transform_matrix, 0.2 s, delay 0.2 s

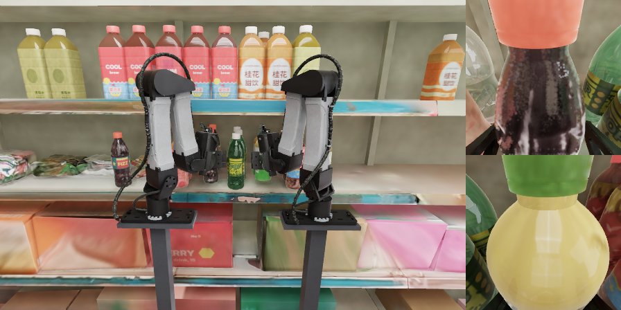R 308 -102 98, 98 2 -20, 3 -100 2, 63. L 303 108 107, 98 -1 -17, -1 -100 1, 85. Camera -654 8 391, 96 1 -28, 1 -100 0
right matrix: 0.203 0.026 0.979 0.308 0.028 -0.999 0.021 -0.102 0.979 0.024 -0.204 0.098; gripper: 0.063
left matrix: 0.173 -0.006 0.985 0.303 0.010 -1.000 -0.007 0.108 0.985 0.011 -0.173 0.107; gripper: 0.085

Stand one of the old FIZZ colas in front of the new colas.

right matrix: 0.178 0.026 0.984 0.310 0.005 -1.000 0.025 -0.101 0.984 0.001 -0.178 0.104; gripper: 0.086
left matrix: 0.179 0.021 0.984 0.303 0.007 -1.000 0.020 0.114 0.984 0.003 -0.179 0.103; gripper: 0.086
